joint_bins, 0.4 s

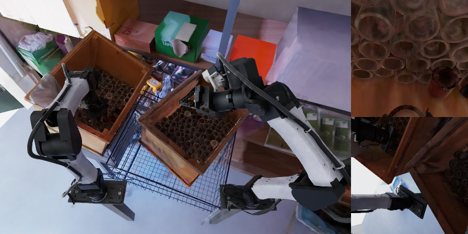R joints 41 74 95 -63 -26 45, 194 -45 1202, 23 78 -59, 24 -63 -74, 91. L joints 5 95 77 -73 2 -66, 292 330 950, 0 -3 -100, 95 -31 1, 30. Camera -179 0 1715, 54 1 -84, 4 -100 1

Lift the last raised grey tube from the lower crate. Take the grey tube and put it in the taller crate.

128 128 128 128 128 128 255 127 127 126 129 127 128 0
